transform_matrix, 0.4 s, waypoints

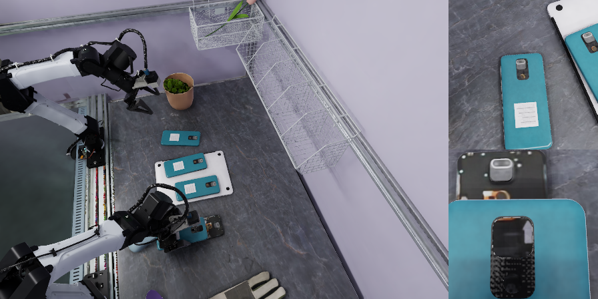R 300 -166 53, 58 0 -82, -3 -100 -2, 76. L 283 277 218, 62 -24 -75, -37 -93 -2, 93. Camera 352 -465 929, 15 55 -82, 97 -26 0
right matrix: 0.817 -0.029 0.576 0.300 -0.037 -0.999 0.002 -0.166 0.576 -0.023 -0.817 0.053; gripper: 0.076
left matrix: 0.690 -0.375 0.619 0.283 -0.292 -0.927 -0.235 0.277 0.662 -0.019 -0.749 0.218; gripper: 0.093

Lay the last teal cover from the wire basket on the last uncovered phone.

right matrix: 0.814 -0.030 0.580 0.299 -0.023 -1.000 -0.020 -0.172 0.580 0.003 -0.815 0.050; gripper: 0.062
left matrix: 0.681 -0.420 0.600 0.275 -0.312 -0.908 -0.282 0.271 0.663 0.005 -0.749 0.221
